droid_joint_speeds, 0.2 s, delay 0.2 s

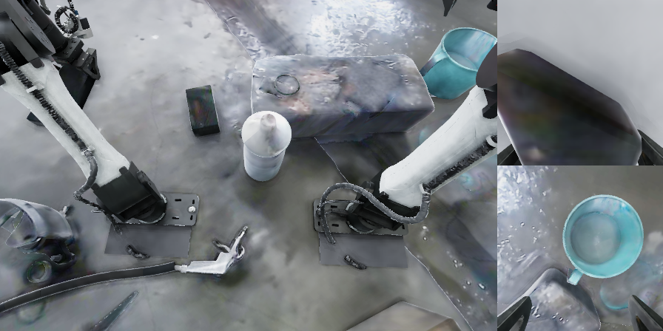R joints -22 106 106 -74 11 12, 362 -410 200, 18 -27 -94, -59 -80 12, 94. L joints 36 137 114 -70 -1 47, 362 494 14, -6 -1 -100, -19 -98 2, 93. Camera -78 4 547, 33 3 -94, 4 -100 -1

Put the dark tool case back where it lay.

[0.00, 0.00, 0.00, 0.00, 0.00, 0.00, 0.00, 0.01, 0.01, 0.02, -0.02, 0.02, 0.02, 0.00]
